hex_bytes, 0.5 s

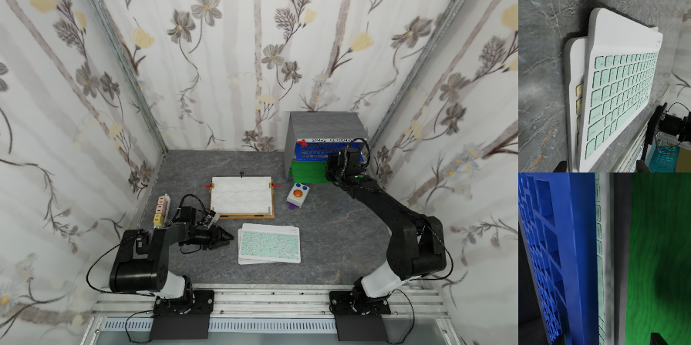R 309 663 594, -2 52 86, 0 86 -52, 48. L -106 824 315, 86 50 11, 49 -87 7, 39. Camera 878, 1 78 63, 100 -2 0

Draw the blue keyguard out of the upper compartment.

81B7CA868B9085E8087E1800800800800800800963
